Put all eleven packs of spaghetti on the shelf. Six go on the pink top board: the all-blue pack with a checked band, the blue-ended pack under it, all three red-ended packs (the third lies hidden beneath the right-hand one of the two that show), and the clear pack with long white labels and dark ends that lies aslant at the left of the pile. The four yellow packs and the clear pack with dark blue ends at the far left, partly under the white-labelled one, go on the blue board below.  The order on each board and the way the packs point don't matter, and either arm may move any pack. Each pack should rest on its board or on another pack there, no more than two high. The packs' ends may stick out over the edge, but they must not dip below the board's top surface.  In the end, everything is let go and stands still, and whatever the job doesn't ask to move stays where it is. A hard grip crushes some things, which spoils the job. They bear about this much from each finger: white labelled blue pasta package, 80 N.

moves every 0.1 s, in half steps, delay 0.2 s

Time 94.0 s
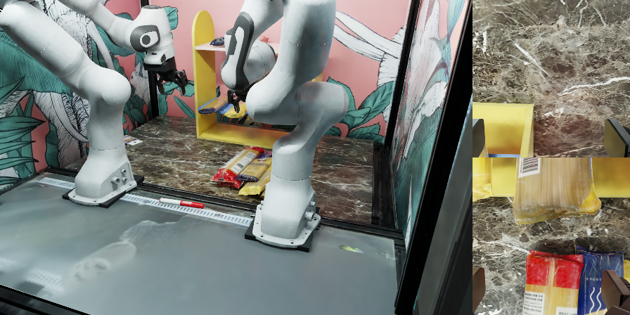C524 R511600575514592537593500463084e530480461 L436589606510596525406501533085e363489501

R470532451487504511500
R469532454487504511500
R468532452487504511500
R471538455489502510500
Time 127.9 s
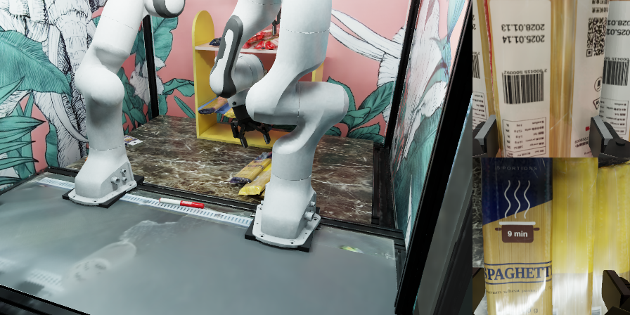C524 R518621548534593489582465455085e528479477 L530535644510599509407506537061e437499559

R500514500 L501506508500498500524
R500516500 L500504506500498500524
R500516500 L500506506501500502518
R500514500 L501508504501500502509
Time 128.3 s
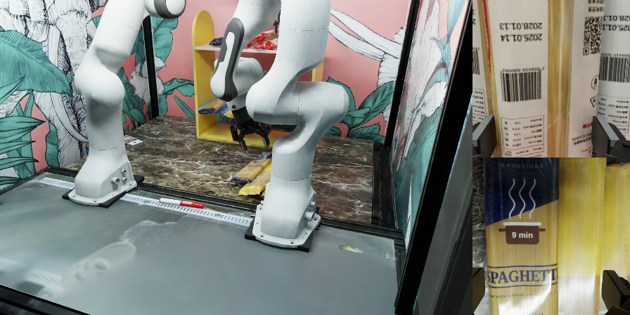C524 R518624548534593490582465455085e528479481 L530535645511599509407507536072e437500560

R502506499 L501506504
hold
L500498500
hold
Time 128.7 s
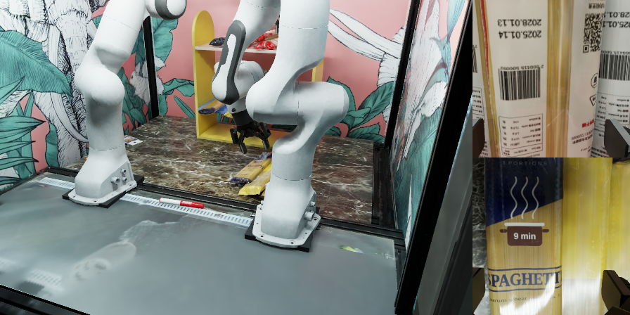C524 R518627548534594489582465455085e528479483 L530535645510599509407506536085e438500560

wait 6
R499514503 L499486496
R499530504501500497500 L497472491
R498546505 L490452478
R498548507 L486446467
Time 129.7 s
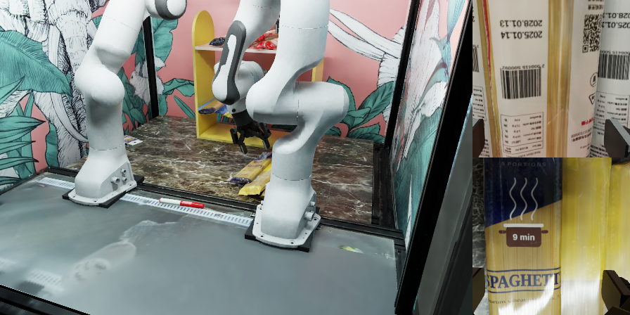C524 R518628548535593490582465455085e528479485 L530534645510599509407506536085e438500560

R498542507 L481460452
R499538504 L478478444
R503532501 L476498438
R504524501 L477500440
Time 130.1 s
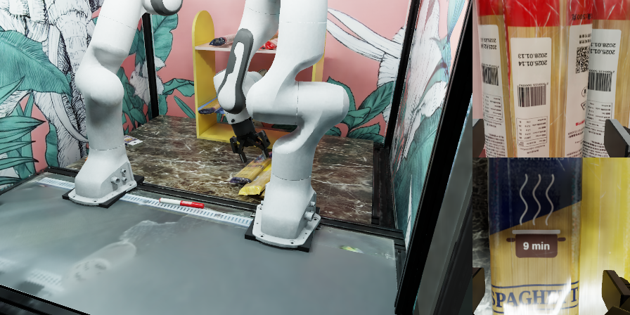C524 R518637549535593490582464455085e530482497 L527524637510599509407506536085e434496556

R510518499 L474500439
R513516495 L474498439
R516516492 L474498439
R516516492 L477498440
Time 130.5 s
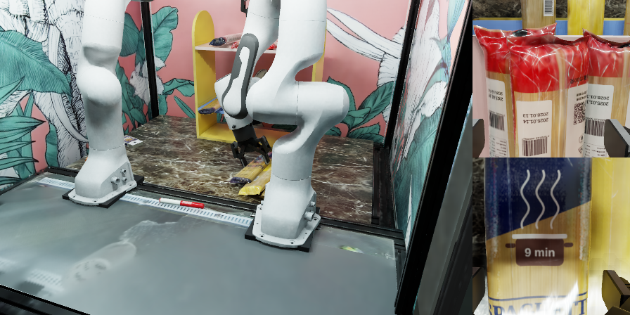C524 R519641548535593490582464455085e532483503 L522523624510599509407506536085e424487546

R513510493 L475500441
R507506495 L473502442
R502502499500500500494 L466508444
R502502499500500500494 L462512447
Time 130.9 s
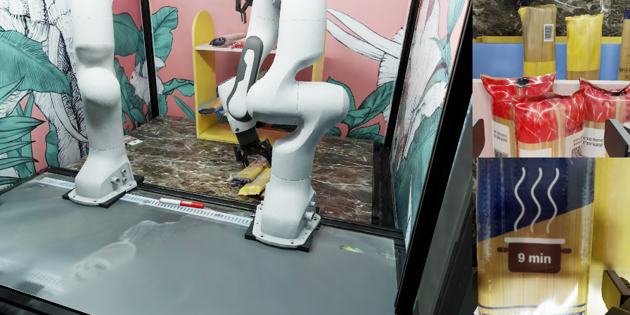C524 R522643547535593491582465455085e533484505 L517522612510599509407506536085e414482539

R503502497500500500490 L455520456500502500500
R503502497498500501494 L451524464
R503500497498500501487 L447532476499502503500
R502498495497500499491 L445536483499504503500
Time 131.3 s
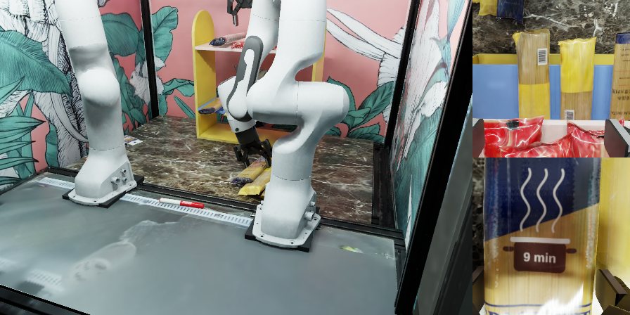C524 R521643547535593491582465455075e533484505 L509524602509599509407506537085e403479532

R502498495498500501460 L446538491498504501500
R502500495498500501460 L445538494498504501500
R502500495500500500460 L443538495
R502500495500502500460 L447538495499504503500
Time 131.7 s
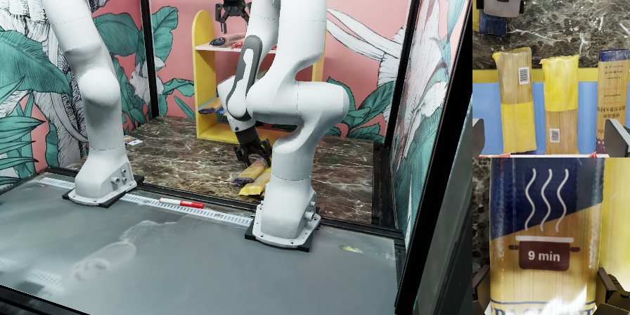C524 R521642547535593491582465455069e532484504 L498531599508599507408504539085e393479528

R502484495 L447538495
R501472497 L447536495498504501500
R500474500 L469522496
R498466505 L482514498
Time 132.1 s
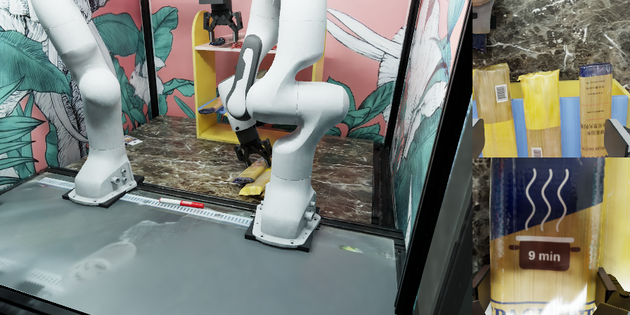C524 R522642547535593491582465455069e532483503 L488538598506600505408503540085e386479525

R498464501 L491508499
R499456503 L487512498499502503500
R496464501 L487508498
R494480500 L491506499
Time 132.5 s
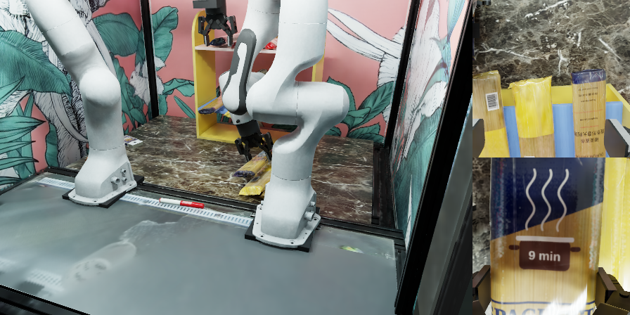C524 R522634547535593491582465455069e530480493 L483542597506600505409503541085e382480523

R497482503 L495504498
R497482503
R497480503
R497480503
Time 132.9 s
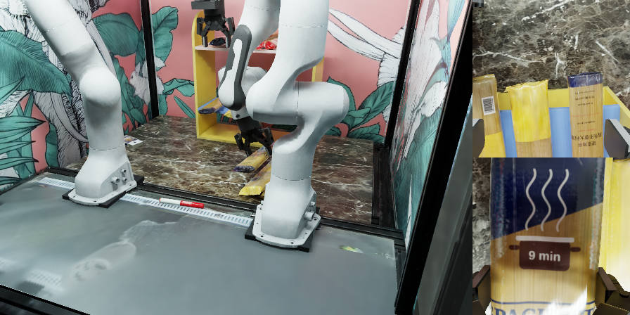C524 R522630546535593491582465455069e529479486 L481542597505600504409503542085e381480523

R499480503
R499480503
R497486503
R497494503
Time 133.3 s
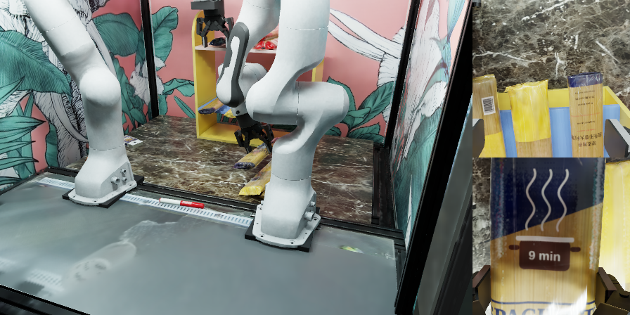C524 R522627547535593491582465455069e528479482 L481543597505600504409503542085e381480523

R497498503
R497498503
R497496503
R497496503
R497496503
hold
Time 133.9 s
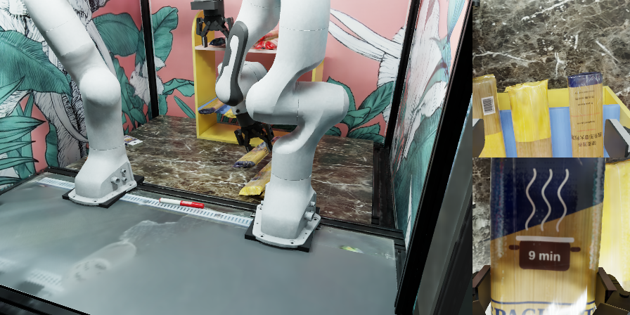C524 R522626547535593491582465455069e528479480 L481543597505600504409503542085e381480523

hold
hold
hold
hold
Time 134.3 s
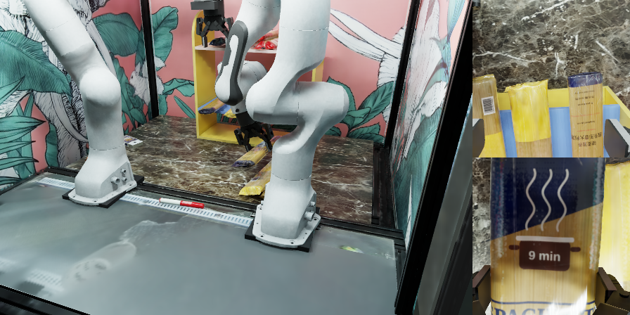C524 R522626547535593491582465455069e528479479 L481543597505600504409503542085e381480523

R495488491
R489474481501498504490
R486450477502496506490
R489436481503496508490
R494444489502498506490
R497444497503498508490
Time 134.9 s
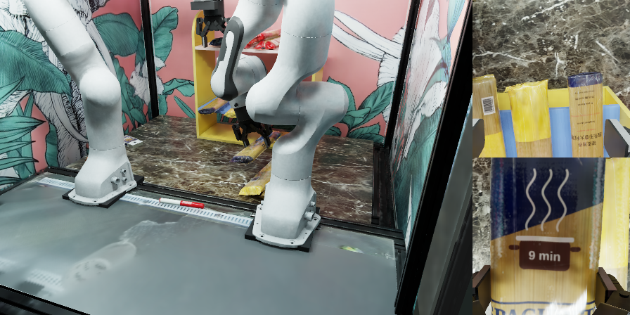C524 R519619544532594493584468456069e529479467 L481543597505600504409503542085e381480523

R499442498503498508490
R498430501503498508490
R496428499502498506490
R494432502502498506490
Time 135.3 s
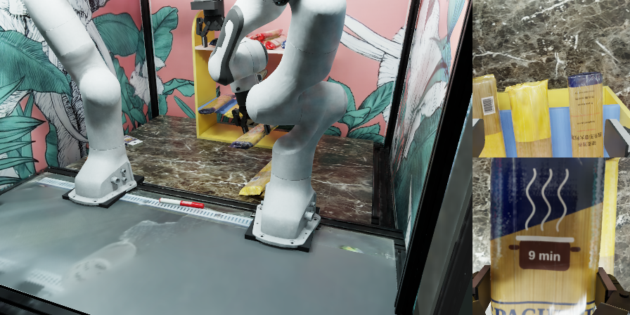C524 R518608543528596495586473457069e532482452 L481543597505600504409503542085e381480523

R498432505503498508490
R499430503503496508490
R498430501503496508490
R498430501502498506490
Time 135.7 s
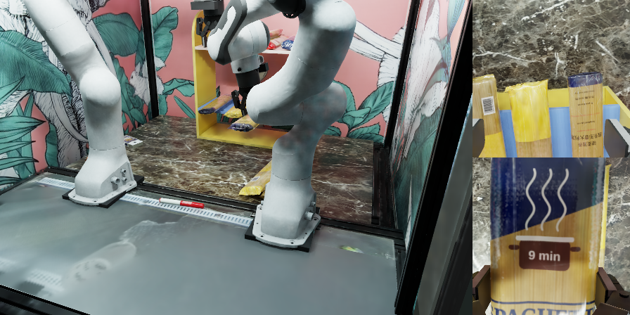C524 R517591543522598498588479458069e537487438 L481543597505600504409503542085e381480523

R497430503502498506490
R498430505503498508490
R498430505503498508490
R499430503502498506490
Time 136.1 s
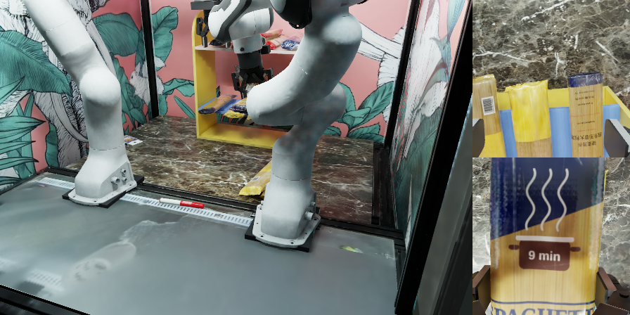C524 R516577544517599500591485460069e540491431 L481543597505600504409503542085e381480523

R497430503502498506490
R498430505503498508490
R499430504503500508490
R499430504504500505490
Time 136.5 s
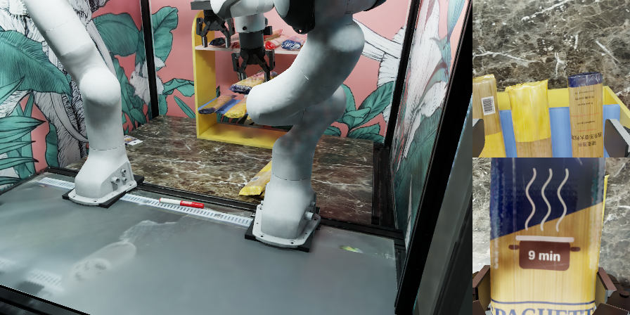C524 R515562544511599502592491462069e542493428 L481543597505600504409503542085e381480523

R498430505504498505490
R498428505502498506490 L504508494502500499500
R498428505501498508490 L509514488503500497500
R496430508503498508490 L512520485
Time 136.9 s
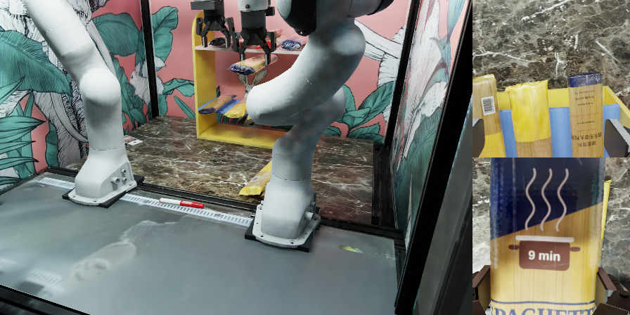C524 R514547544506600505593496464069e543494427 L481543597505600504409503542085e381480523

R498432513502498506490 L512526481505500496500
R502432518502498506490 L517530477507500495500
R504434522502500506490 L518534473507498495500
R509442539502500506490 L519538470507498495500
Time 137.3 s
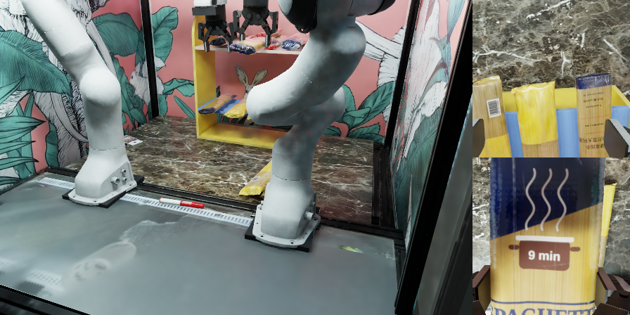C524 R514533545500600507594502466069e544493428 L484547594508599507410504543085e379480521

R513452550499500504490e501470551 L525542470509500495500
R513474542 L515530478505500496500
R516486545 L515530478505498496500
R518490551502500499490 L519532476506498494500
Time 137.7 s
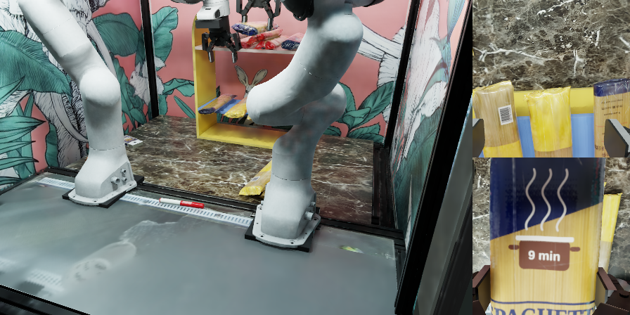C524 R515522552495600507594507467069e544489435 L488555588511599512410505543085e378481519

R526492574 L528550460508500493500
R532500578 L526554459509500495500
R528504573 L524546466509500495500
R525500570 L528544465508498493500
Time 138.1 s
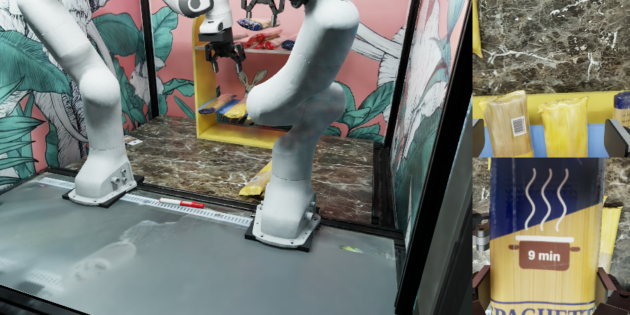C524 R519521563494600507594508468069e544485444 L493564581515597517410506543085e377481518

R527500571 L530548464508498493500
R528504573 L529550467511500494500
R527504571 L528548465509500495500
R527502571 L528548465508498493500
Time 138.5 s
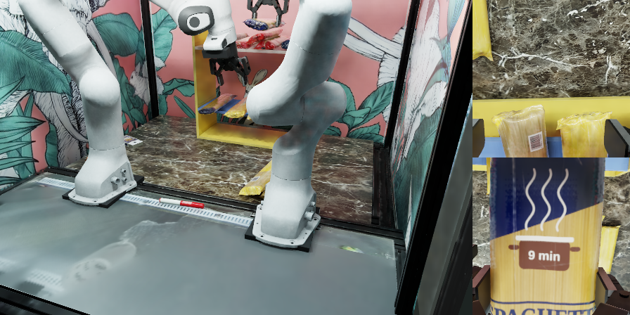C524 R524522576494600507594508468069e542481455 L498573574519595523410508543085e380480517

R529500570 L527546467508498493500
R530502572 L529548467510500492500
R527502571 L529548467508500493500
R527502571 L529548467508498493500
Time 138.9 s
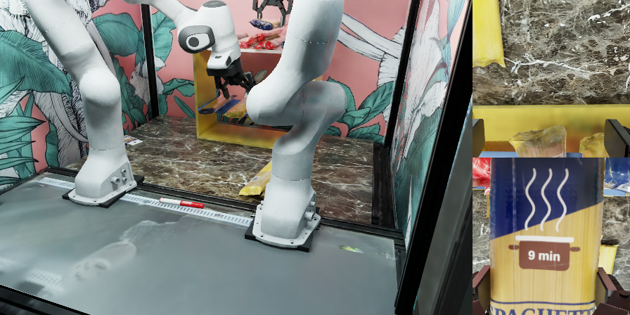C524 R529522590494600507594508468069e541479468 L503583566524593529411509544085e385480517

R527502571 L529548467509498495500
R527504571 L530546466511498494500
R527504571 L530546466510498492500
R525502572 L531546468508500493500
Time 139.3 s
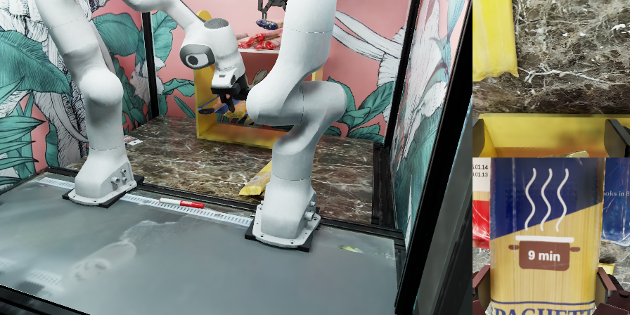C524 R534523601494600507594508468069e540478479 L508592559527590534411510544085e393479517

R527502571 L530548466508500493500
R526502569 L532546465508498493500
R526506569 L534546465510498492500
R526506569 L533546467510500492500
